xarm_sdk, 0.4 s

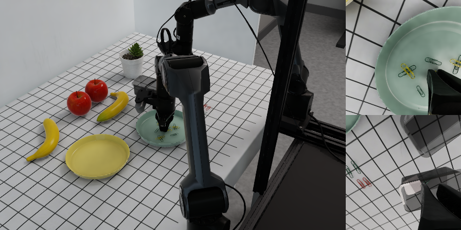R 388 -226 84, 4 1 -100, 87 -50 3, 20. L 306 6 16, 7 2 -100, 45 -89 1, 7. Camera -249 799 776, 44 -67 -59, -83 -55 1
right.set_servo_cartesian([387.6, -226.3, 84.3, 178.1, -1.8, 60.2])
right.set_gripper_position(168)
left.set_servo_cartesian([306.3, 6.4, 16.2, 179.5, -4.0, 26.7])
left.set_gripper_position(58)

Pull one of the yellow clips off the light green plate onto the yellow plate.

right.set_servo_cartesian([387.7, -226.4, 84.4, 178.1, -1.8, 60.2])
right.set_gripper_position(178)
left.set_servo_cartesian([323.8, 16.6, 58.3, 176.1, -5.2, 26.9])
left.set_gripper_position(0)
